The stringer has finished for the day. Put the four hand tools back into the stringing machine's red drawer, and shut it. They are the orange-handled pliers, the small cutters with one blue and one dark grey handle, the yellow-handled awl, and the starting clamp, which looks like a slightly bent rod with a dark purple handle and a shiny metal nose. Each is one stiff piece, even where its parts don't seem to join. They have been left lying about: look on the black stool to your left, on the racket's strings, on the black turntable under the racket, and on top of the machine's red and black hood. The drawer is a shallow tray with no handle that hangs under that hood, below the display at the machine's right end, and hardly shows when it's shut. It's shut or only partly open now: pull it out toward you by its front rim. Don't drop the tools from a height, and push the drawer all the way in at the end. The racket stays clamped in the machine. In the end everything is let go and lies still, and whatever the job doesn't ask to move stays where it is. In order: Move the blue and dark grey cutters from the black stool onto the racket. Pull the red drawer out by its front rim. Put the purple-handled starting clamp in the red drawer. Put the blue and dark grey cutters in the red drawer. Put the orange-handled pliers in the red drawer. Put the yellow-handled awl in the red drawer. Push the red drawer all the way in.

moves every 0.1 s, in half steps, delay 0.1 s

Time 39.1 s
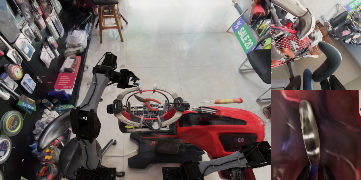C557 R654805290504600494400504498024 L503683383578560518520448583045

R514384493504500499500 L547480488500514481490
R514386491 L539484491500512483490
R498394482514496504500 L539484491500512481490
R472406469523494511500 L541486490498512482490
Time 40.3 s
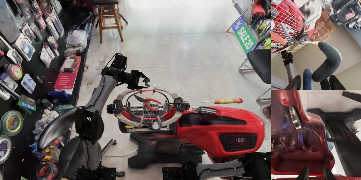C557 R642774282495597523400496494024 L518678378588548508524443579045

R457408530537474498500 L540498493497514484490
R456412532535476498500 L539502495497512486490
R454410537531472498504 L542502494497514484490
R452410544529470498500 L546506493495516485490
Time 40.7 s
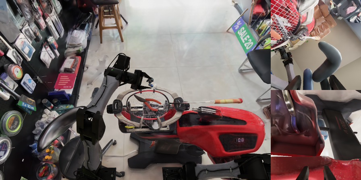C557 R637765284492593537401498484025 L523676376590544505524441577045

R459424540523474498500 L539508495495514487490
R456424543521474499505 L541510496495516485490
R452424551520470502505 L545506495497516484490
R444418558518466502507 L550504491498518482490
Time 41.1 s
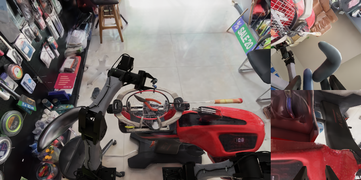C557 R632757289488589543404500474031 L528675374592540500526440576045

R444414559517464500505 L556504489498520482490
R441414556518466502507 L555504487500522481490
R436414554518466502500 L553510488498522482490
R434412553520468504506 L551508489500520481490
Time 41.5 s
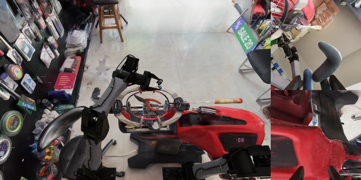C557 R626748297480587545409501458039 L535674372594534494527437573045

R431408551524468502500 L550504487500520483490
R445426538520478504500 L539506491499516485490
R443426537523480505505 L537510491498516488490
R440422540527478503505 L538512493500516487490
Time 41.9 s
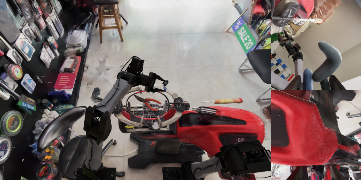C557 R620739303474584547416505446045 L541673369595529489529434570045

R447426535524482502500 L534514495499514490490
R444418539530480500505 L537512491499514490490
R438414541532480500505 L539510491501514489490
R443422537530482500500 L535510492499514492490
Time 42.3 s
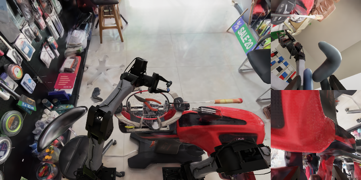C557 R614732308470580552421510439052 L545673367595527485529433568045

R440416540532482500500 L537514491499514492490
R438414542534482501500 L539514491499514490490
R445422538530486502500 L534506495501514489490
R442418539532484502508 L539504491502516489490
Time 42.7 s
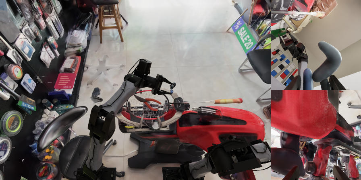C557 R608724313466574558427518434053 L550674365595525481531432567045

R438414542534484499508 L541508490501516489490
R447424535529486498505 L536508494501514489490
R444418539533486497505 L537504491500516487490
R442416539534484501505 L541502490501518485490
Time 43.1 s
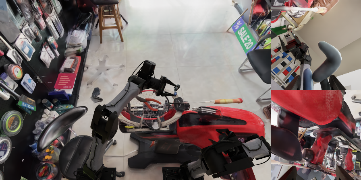C557 R602716318462568563432526431062 L555675363595523477532431565045

R448428533530486500500 L534504495500516487490
R447422535532486500500 L537508491499520485490
R445414538535484496500 L538506489499522485490
R454424533531486498500 L531502491502518487490
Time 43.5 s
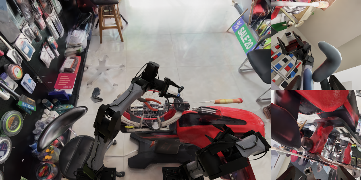C557 R596709323457562566438533429065 L559676361594519472533431564045

R453416535533486497506 L534504488501520485490
R452410538537484496506 L537506485501520485490
R459416533534488495500 L531506491502518487490
R459406535536486494500 L525508493502516489490
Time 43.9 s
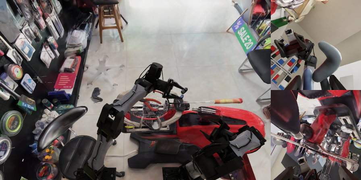C557 R589703328451555568444540427071 L564677359593515466534429562045

R456400538539486495500 L516504497501512491490
R461410535535486496500 L511500501503510490490
R457404534539486497500 L509500501502508493490
R456398537540484499500 L509504501502508493490
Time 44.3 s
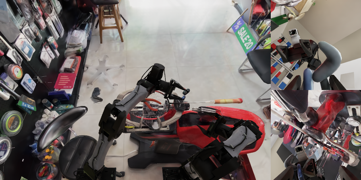C557 R584696333446549569451548428071 L565677358592513463534428561045

R458404531537486498500 L509506501501508496490
R458398531540486499500 L509508501501508496490
R459400529538486500500 L507510502501506496490
R458400531538484500500 L504508499
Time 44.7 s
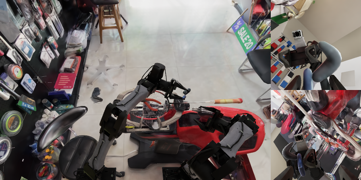C557 R578689338440541569457556429071 L566677358592511461534428560045

R471414521534490499500
R476422517532492500500
R480426515532494500500
R476422517531492498500 L500504500
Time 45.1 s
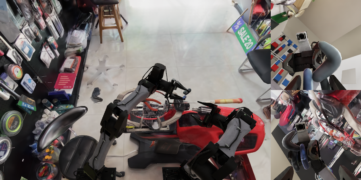C557 R573683341435535568461561431071 L566677358591510460534426559045

R480424515533492497500 L500504500
R484428514532494495500 L498506501
R487432511530494496500 L500506500
R487434511530494496500 L500506500
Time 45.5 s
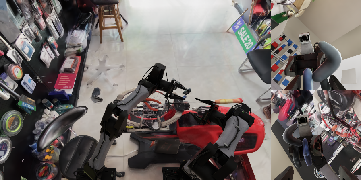C557 R571680343432531566462563432071 L566677358591510460534426559045

R487432511530494496500 L498506501
R486436509528494497500 L500504500
R490440508526496495500
R494444506524498496500
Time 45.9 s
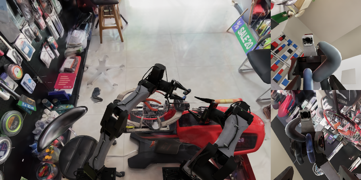C557 R569677344430529566464565433071 L566678358591510460534427559045

R495448504524498496500
R497450503524498496500
R497450503524498496500
R497450503522498497500
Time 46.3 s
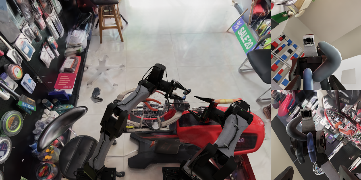C557 R569676345430528566464566434071 L566678358591510460534427559045

R496458501520500495500
R495472498515500495500
R495484498509500497500
R500496500
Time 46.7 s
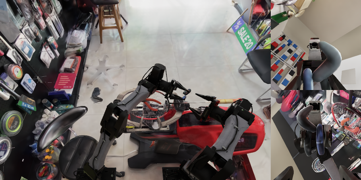C557 R568671345430523568466572440071 L566678358591510460534427559045

R503504503
R503506501
R503506501
R503506501
R503506501
R503506501
R503506501
R503506501
R503506501
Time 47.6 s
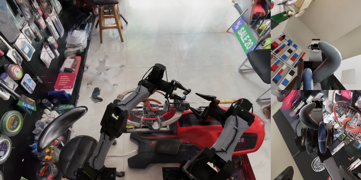C557 R568670345430522568466573441071 L566678358591510460534427559045

R500504500
hold
hold
R491508510
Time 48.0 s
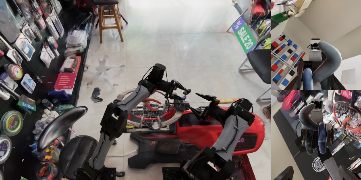C557 R569670345430522568465572440071 L566678358591510460534427559045

R480512522
R468516530
R467512533
R482502527504506492500
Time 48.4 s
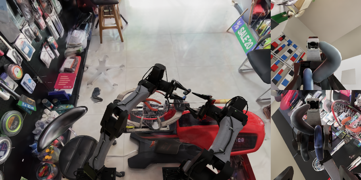C557 R564673348428522566465570438071 L566678358591510460534427559045

R490502531504508492500
R491502529504508492500
R488506525504506492500
R491504522504506492500
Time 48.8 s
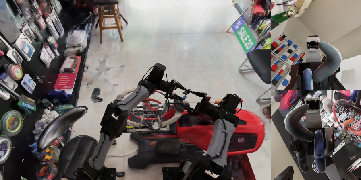C557 R561674352428522566465570438071 L566678358591510460534427559045

R495500517506506492500
R496500514506506492500
R494502513506506492500
R490504514506506492500
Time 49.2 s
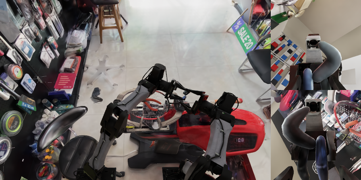C557 R559674354429523566465570438071 L566678358591510460534427559045

R490504514506506492500
R495500510506506494500
R500498506506506494500
R501498504506504492500
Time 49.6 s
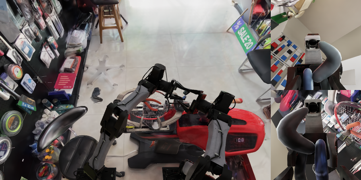C557 R558675356429523567464570438071 L567678358591511461534427560045

R501498502506504492500
R501498502506504492460
R500498500506504492460
R499498498504502494460
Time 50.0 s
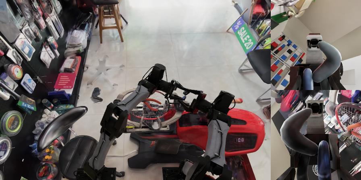C557 R558675356430523568464571439065 L566678358591510460534427560045

R500500500504502494460
R500500500502500495460
hold
hold
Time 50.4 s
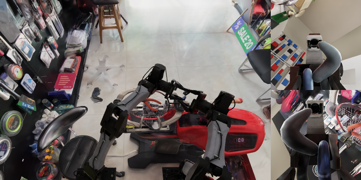C557 R558675356431523568464571439065 L566678358591510460534427559045

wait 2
R500500500503500497514
R500500500503500497509
R500500500503500497508
hold
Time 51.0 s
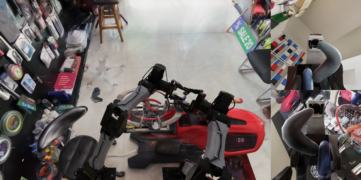C557 R558675356431524569467573441075 L566678358591510460534428560045

hold
R502498499498500505500
R502498499498500505500
R501496497498500505500
R498494494498500505500
R497490491
R496488489
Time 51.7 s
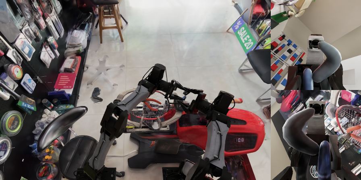C557 R558675356432524569467574441074 L566678358591510460534428560045

R496490489
R497494491496498506500
R497496492496498506500
R497498492496498506500
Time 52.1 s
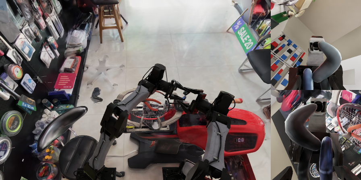C557 R558674356432524569468575442074 L566678358591510460534428560045

R497498492496498506460
R497498492496498506460
R499492496499500504460
R499492496499500504460
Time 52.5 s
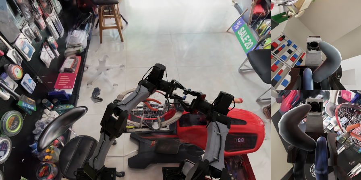C557 R557675355431524569467574441056 L567678358591510460534427559045

R499492496499500503460
R499492496
R499492498
R499494498
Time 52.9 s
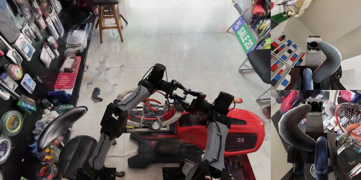C557 R557675355431524569467573441056 L567678358591510460534427560045

R497492499
R497492499
R497492499
R497492499
R498492501
R498492501
R498492501
R500494500
R500494500501498502514
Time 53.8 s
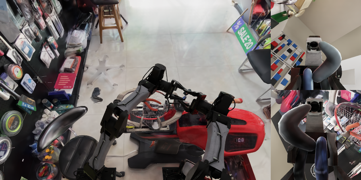C557 R557675355431525569466573440056 L567678358591510460535428560045

R498494501501498502512
R500494500503498501511
R503512503
R506524506500502494500
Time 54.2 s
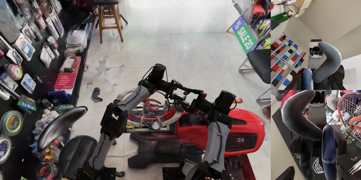C557 R556671354429521567464571440068 L567678358591510460534426558045

R506526506499504492500
R508520504499504492500
R506516500500504494500
R506516500498504494500
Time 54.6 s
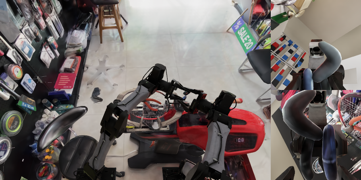C557 R557671354429521567465572440068 L567678358591510460534426558045

R506516500498504494500
R504516499
R504516499
R504516499
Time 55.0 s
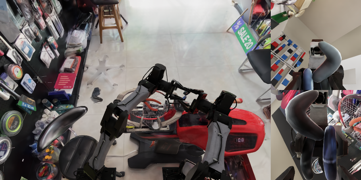C557 R557671354429521568466573441068 L567678358591510460534427559045

R504516499
R504516499
R501512497
R499508498
